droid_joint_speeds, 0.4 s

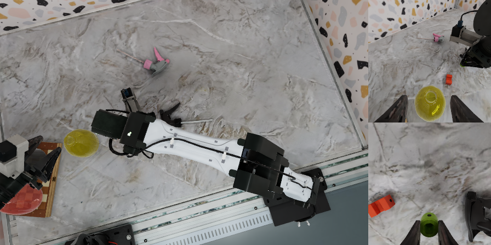R joints 57 133 114 -59 13 51, 306 94 55, 31 4 -95, 9 -100 -2, 23. L joints 32 73 48 -42 60 63, 291 311 187, 62 -64 -44, -71 -70 1, 53. Camera 155 0 764, 17 -4 -98, -27 -96 0

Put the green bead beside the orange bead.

[0.00, 0.02, -0.07, 0.10, 0.00, -0.01, 0.82, 0.00, 0.00, 0.00, 0.00, 0.00, 0.00, 0.42]
